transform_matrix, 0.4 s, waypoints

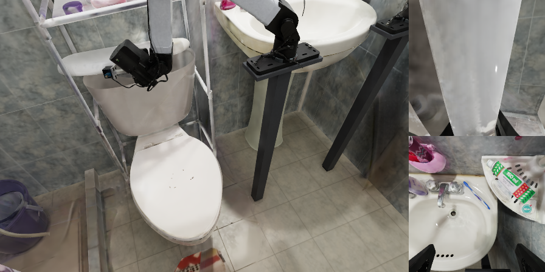R 275 -172 316, 47 1 -88, 2 -100 0, 95. L 293 606 -37, 97 0 -24, 24 -7 97, 36. Camera -507 640 412, 63 -19 -75, -37 -93 -7
right matrix: 0.880 0.016 0.475 0.275 0.013 -1.000 0.010 -0.172 0.475 -0.003 -0.880 0.316; gripper: 0.095
left matrix: 0.015 0.240 0.971 0.293 0.998 -0.066 0.001 0.606 0.065 0.968 -0.241 -0.037; gripper: 0.036

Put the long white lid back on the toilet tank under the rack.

left matrix: 0.091 0.220 0.971 0.291 0.995 0.026 -0.099 0.579 -0.047 0.975 -0.216 -0.039; gripper: 0.000
